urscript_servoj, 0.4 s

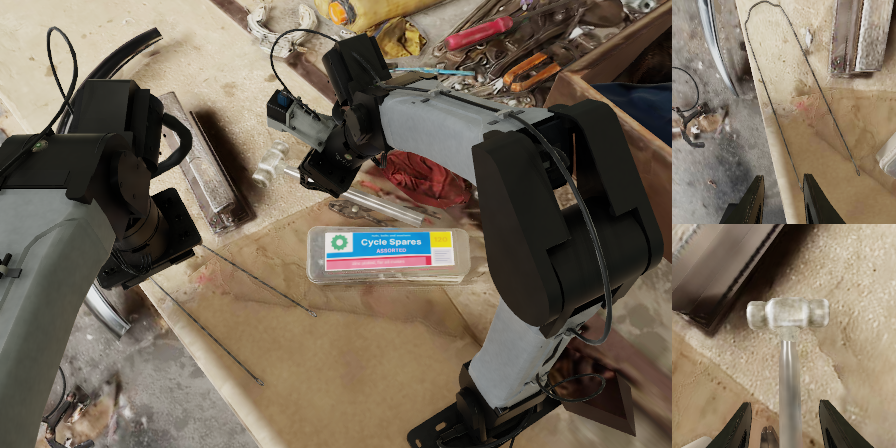R joints -4 100 64 -29 -19 -35, 400 -187 56, 42 29 -86, 56 -83 0, 51. L joints -29 100 90 -69 -8 -30, 326 52 156, 23 2 -97, 2 -100 -2, 29. Camera 22 -8 681, 40 -23 -89, -50 -87 0
servoj([-0.0763, 1.7415, 1.1163, -0.5092, -0.3264, -0.6027]) # right
rq_move(115) # right
servoj([-0.5094, 1.7369, 1.5703, -1.2092, -0.1394, -0.5230]) # left
rq_move(174) # left

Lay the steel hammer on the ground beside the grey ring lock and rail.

servoj([-0.0738, 1.7445, 1.1097, -0.5049, -0.3344, -0.6058]) # right
rq_move(118) # right
servoj([-0.5043, 1.6898, 1.5819, -1.2137, -0.1491, -0.5186]) # left
rq_move(172) # left
